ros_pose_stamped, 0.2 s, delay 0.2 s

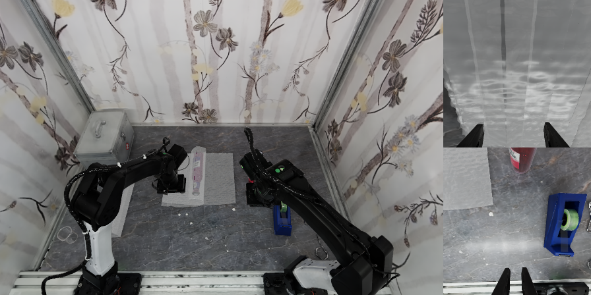R 220 -188 186, 24 -1 -97, -3 -100 0, 14. L 339 131 21, 4 -4 -100, 4 -100 4, 63. Camera -125 -56 883, 63 -1 -77, 0 -100 1
right_pose: {position: {x: 0.2200, y: -0.1877, z: 0.1861}, orientation: {x: 0.992, y: -0.013, z: 0.123, w: 0.001}}
right_gripper: {position: 0.0141}
left_pose: {position: {x: 0.3390, y: 0.1311, z: 0.0213}, orientation: {x: 0.999, y: 0.020, z: 0.021, w: 0.019}}
left_gripper: {position: 0.0632}

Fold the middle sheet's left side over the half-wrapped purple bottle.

right_pose: {position: {x: 0.2202, y: -0.1875, z: 0.1864}, orientation: {x: 0.992, y: -0.013, z: 0.124, w: 0.001}}
right_gripper: {position: 0.0139}
left_pose: {position: {x: 0.3337, y: 0.1583, z: 0.0556}, orientation: {x: 0.996, y: 0.021, z: 0.087, w: 0.000}}
left_gripper: {position: 0.0638}
